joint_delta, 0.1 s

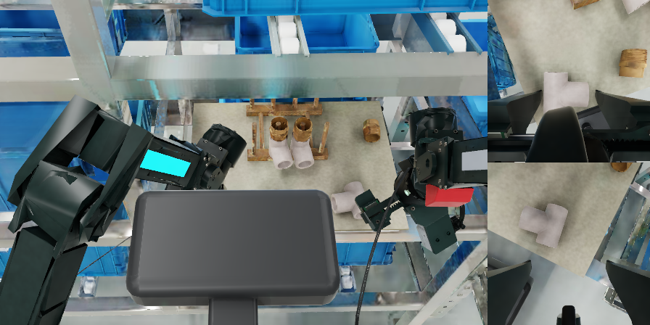R joints -3 109 50 -11 -3 149, 369 -263 56, 34 5 -94, 46 -88 12, 83. L joints -31 138 78 -15 1 168, 391 23 -23, 23 -14 -96, -34 -94 6, 83. Camera -47 -7 799, 55 -1 -83, -2 -100 0

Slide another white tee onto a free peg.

R500500500500500500501 L501513504508501500501
